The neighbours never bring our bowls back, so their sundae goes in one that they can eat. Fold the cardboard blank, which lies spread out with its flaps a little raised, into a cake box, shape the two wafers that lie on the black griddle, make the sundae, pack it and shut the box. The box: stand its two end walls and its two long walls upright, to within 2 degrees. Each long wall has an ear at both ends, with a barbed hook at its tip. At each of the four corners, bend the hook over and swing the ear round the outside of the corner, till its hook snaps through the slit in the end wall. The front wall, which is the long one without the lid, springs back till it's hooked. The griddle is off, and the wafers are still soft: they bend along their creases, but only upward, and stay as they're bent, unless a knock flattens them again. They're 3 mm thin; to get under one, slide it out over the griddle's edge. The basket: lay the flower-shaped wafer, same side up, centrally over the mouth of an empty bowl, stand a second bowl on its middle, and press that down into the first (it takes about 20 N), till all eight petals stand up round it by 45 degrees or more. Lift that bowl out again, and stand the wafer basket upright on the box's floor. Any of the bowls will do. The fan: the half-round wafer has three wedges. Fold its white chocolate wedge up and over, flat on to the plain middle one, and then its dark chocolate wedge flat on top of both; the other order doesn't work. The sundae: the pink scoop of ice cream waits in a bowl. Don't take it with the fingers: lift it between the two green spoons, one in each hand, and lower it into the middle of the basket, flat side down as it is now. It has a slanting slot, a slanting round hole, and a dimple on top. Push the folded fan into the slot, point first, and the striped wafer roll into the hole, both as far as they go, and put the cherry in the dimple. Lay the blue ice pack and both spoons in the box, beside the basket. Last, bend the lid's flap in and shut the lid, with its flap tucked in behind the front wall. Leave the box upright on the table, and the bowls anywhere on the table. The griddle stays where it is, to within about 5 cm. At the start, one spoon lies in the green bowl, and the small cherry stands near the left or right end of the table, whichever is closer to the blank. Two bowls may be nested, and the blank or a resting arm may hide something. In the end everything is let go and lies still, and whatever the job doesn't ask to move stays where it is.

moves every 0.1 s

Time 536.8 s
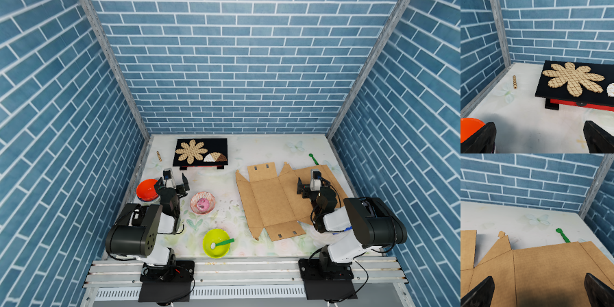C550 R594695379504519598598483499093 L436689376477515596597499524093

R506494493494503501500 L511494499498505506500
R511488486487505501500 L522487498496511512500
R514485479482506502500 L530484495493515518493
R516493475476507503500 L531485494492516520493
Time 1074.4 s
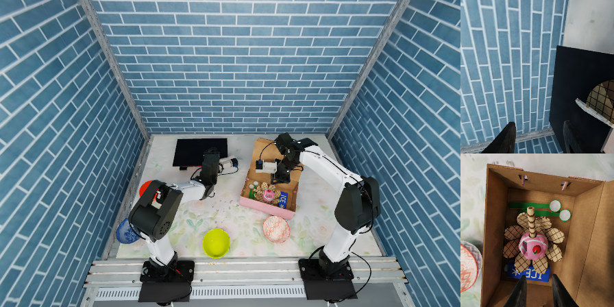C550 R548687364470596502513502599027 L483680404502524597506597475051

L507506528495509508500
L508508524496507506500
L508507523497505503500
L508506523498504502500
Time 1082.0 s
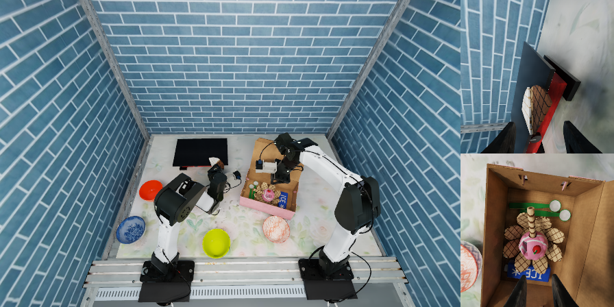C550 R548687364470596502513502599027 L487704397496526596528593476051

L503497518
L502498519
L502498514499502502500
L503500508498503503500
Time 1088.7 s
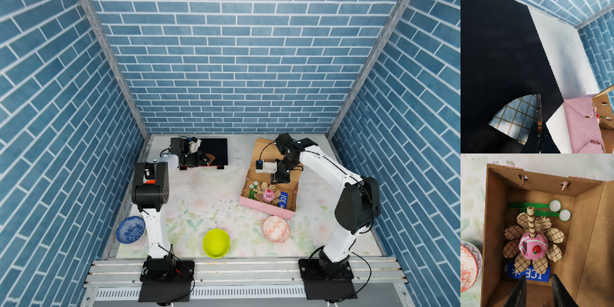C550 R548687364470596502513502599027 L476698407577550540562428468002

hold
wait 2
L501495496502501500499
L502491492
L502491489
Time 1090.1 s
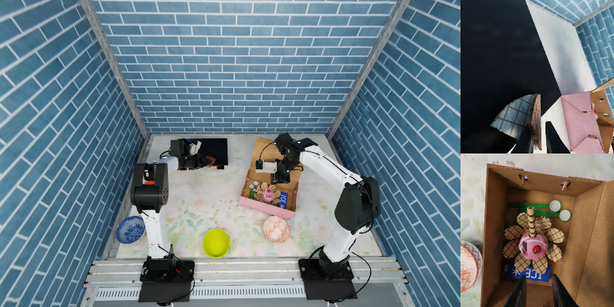C550 R548687364470596502513502599027 L477699404578549538561427468014

L501488497503500501500
L501488499504500501500
L501489500504500501500
L494487496503500501500
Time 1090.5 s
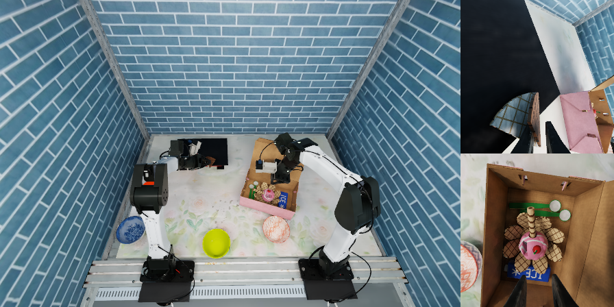C550 R548687364470596502513502599027 L477698403578549538561427468014

L487484492503500502500
L481479490503500502500
L478477488
L486482490
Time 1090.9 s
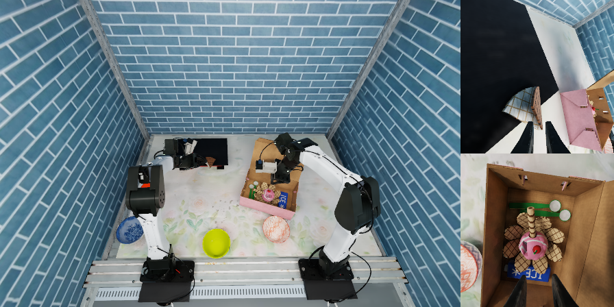C550 R548687364470596502513502599027 L472695402577549540562429467014

L494488492
L501487495499495496500
L503483497498487493500
L503477498498481490506
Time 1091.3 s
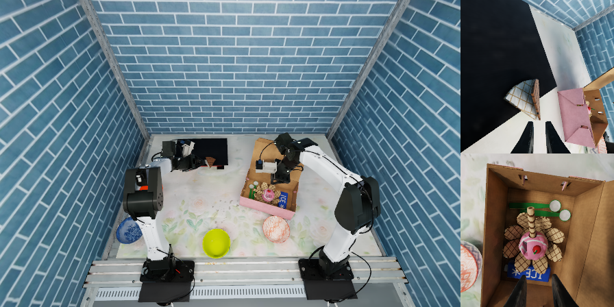C550 R548687364470596502513502599027 L470694399577548543561425474015

L502470504499478489506
L500466511501475489507
L500467513500474488500
L498470514500473487506
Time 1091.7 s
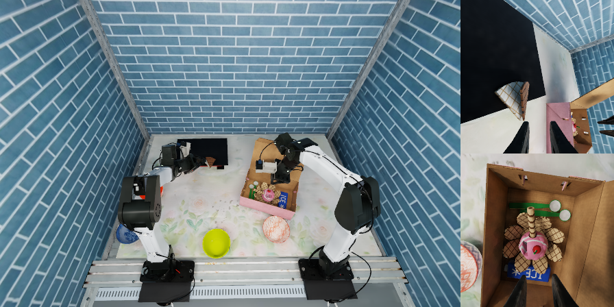C550 R548687364470596502513502599027 L471688398571542557557418489024

L496472516499472487500
L496474518499472487506
L496475520500471487505
L496479522500471487507
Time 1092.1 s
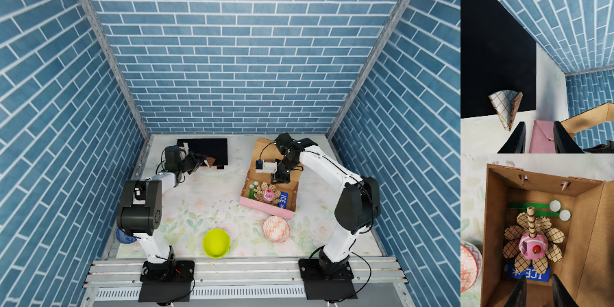C550 R548687364470596502513502599027 L471685401561538570548412506031

L496484523499470486505
L495483525499470486507
L494483526500470486505
L493483526500470486507
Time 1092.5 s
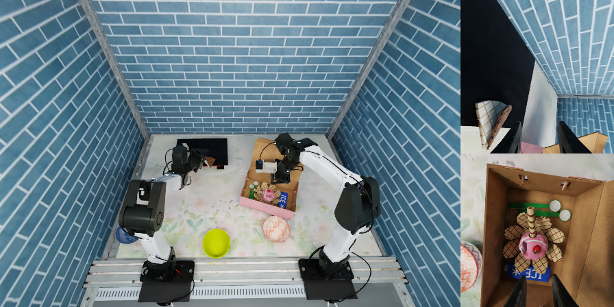C550 R548687364470596502513502599027 L472682407547534582534408519040

L493483527500469485505
L492487526498469485507
L492490525497469485505
L494494519499474488500
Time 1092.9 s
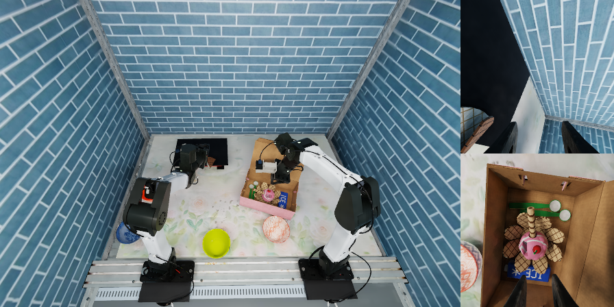C550 R548687364470596502513502599027 L473679412531532590517405528048

L497499513500480491500
L497502509500486495500
L495499508501490497500
L493503505501492498500
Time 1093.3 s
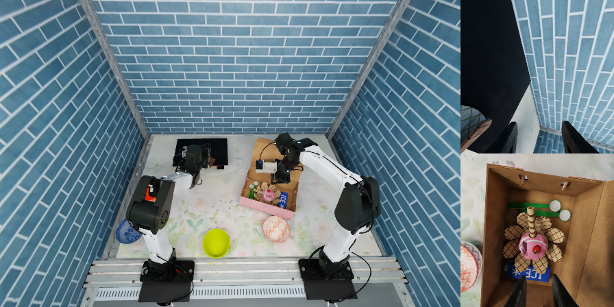C550 R548687364470596502513502599027 L474681413524533591509406532048

L494510502501494499500
L495513502501495500500
L496517501500495500500
L492516503500495500500
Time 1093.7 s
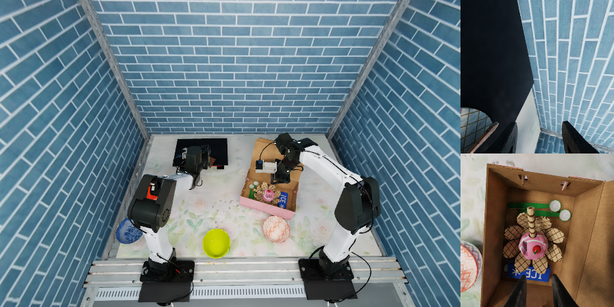C550 R548687364470596502513502599027 L473684413522534592509406533048

L487512506501496500500
L486511506502496500500
L487511506502497500500
L488512505502497501500
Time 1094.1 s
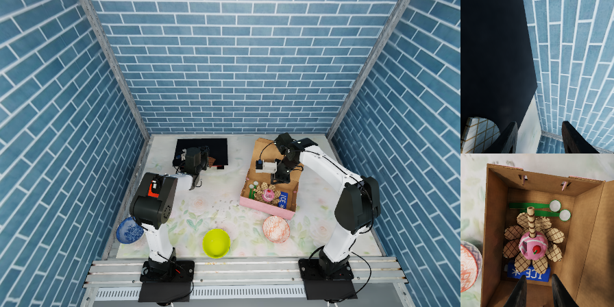C550 R548687364470596502513502599027 L471687414521534592508406533048

L490512505
L492511504
L492511504
L492512503
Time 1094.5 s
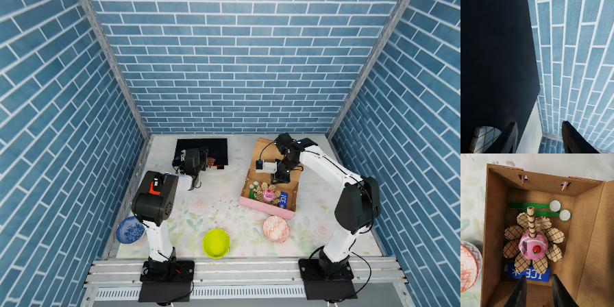C550 R548687364470596502513502599027 L470690415521533592508406532048

L492513503
L493513502
L493513502
L494512502
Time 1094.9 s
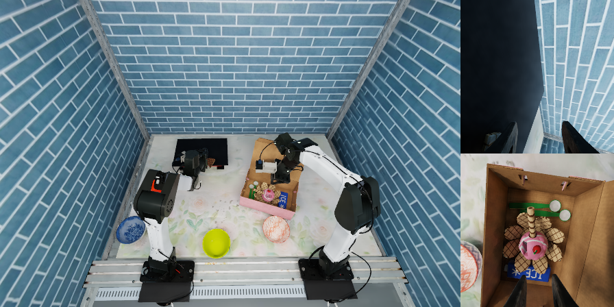C550 R548687364470596502513502599027 L469693415521533592508406532048

L493512502
L494510502
L494508501
L494505501501497500500
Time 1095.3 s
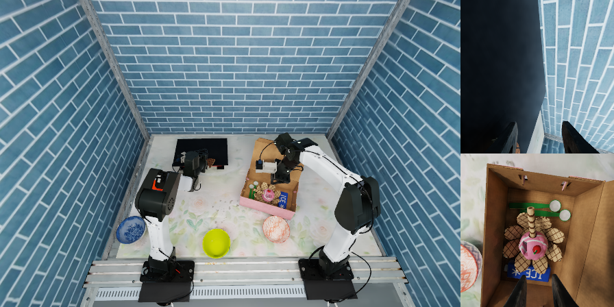C550 R548687364470596502513502599027 L469694416521533592508405532048

L494504501
L494504501
L494504501
L495488503502497500500
L495473505504498500500
L495466505504498500500
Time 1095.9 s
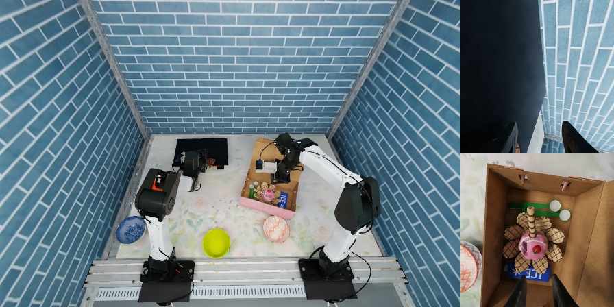C550 R548687364470596502513502599027 L468694416521533592508406532048

L495459505504498500500
L500457500504498502500
L504462494503499503500
L506479480501499508500
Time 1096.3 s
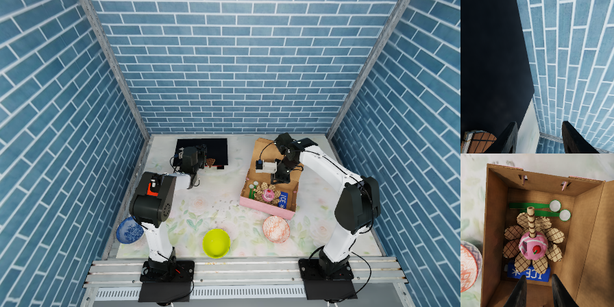C550 R548687364470596502513502599027 L468685415521531593508405530048

L506494469499499512500
L505502472499499511500
L504503471499499512500
L502499472501498514500
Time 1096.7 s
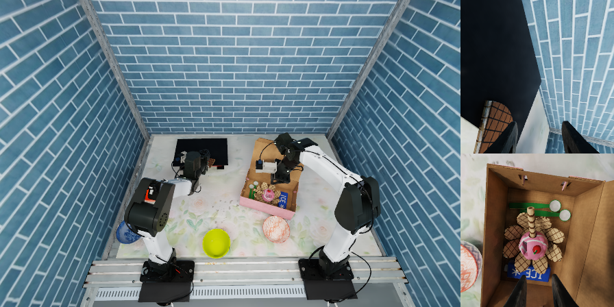C550 R548687364470596502513502599027 L471686408520534592517407531048

L503496465502498516500
L506493463503499517500
L504495466503499517500
L501499470503498518500
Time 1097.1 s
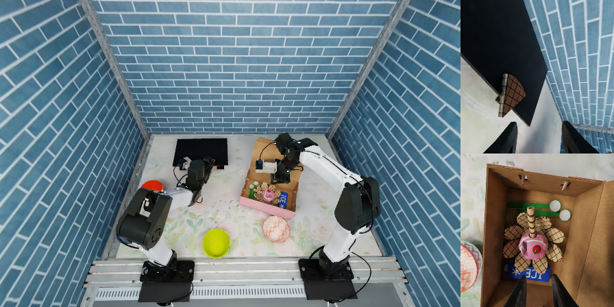C550 R548687364470596502513502599027 L475687395518537591532410530048

L497500480503497514500
L495506490502497513500
L493508498502497511500
L494509501502497510500
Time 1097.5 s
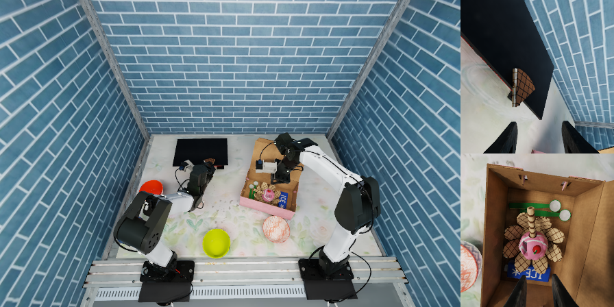C550 R548687364470596502513502599027 L475689391514538591542414529048

L496512502501498509500
L497510501500498507500
L497507501501498506500
L497505502502498505500
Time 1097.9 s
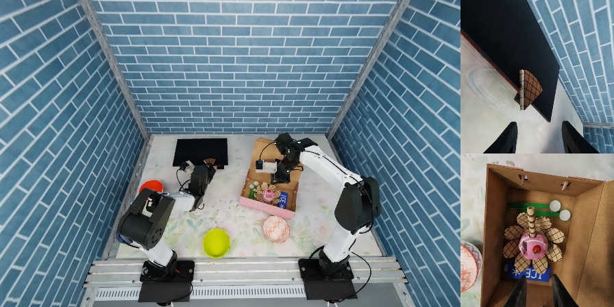C550 R548687364470596502513502599027 L475692392512539591547417530048

L496507503502498505500
L496509503501498505500
L495508503501498505500
L495504503502498504500
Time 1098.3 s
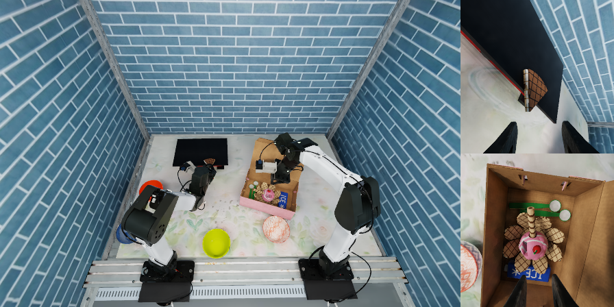C550 R548687364470596502513502599027 L475695392512540591549418530048

L496502502502497503500
L497500501502497503500
L496500500502497502500
L496500500501497502500
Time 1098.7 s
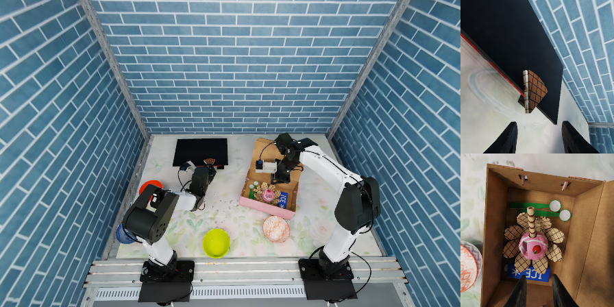C550 R548687364470596502513502599027 L475695393511539591550418529048

L496501500501497502500
L496501500501498502500
L496501500501498502500
L497501500501498502500
L497501500501498502500
L497501500501498502500
L497502499500498502500
L497502499500498502500
L497502499500498502500
L497502500500498502500
L497502499500498502500
L497502499500498502500
L497502500500498502500
L497502499500498502500
L497502499500498502500
L497502499500498502500
L497502499500498502500
L497502499500498502500
L497502500
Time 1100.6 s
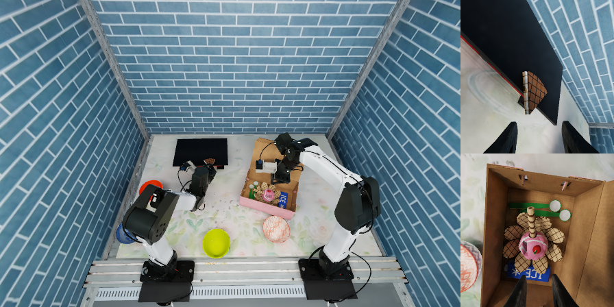C550 R548687364470596502513502599027 L475695393510539592550419529048

L497502500
L498501500
hold
hold
